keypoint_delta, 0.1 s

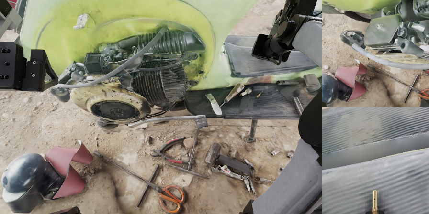R 364 414 474, 23 77 60, 94 -1 -34, 6. L -257 249 213, 0 89 45, 100 0 1, 92. Camera 755, 0 86 52, 100 0 0

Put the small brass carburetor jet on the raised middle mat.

R502500505504496502493497507 L500500500
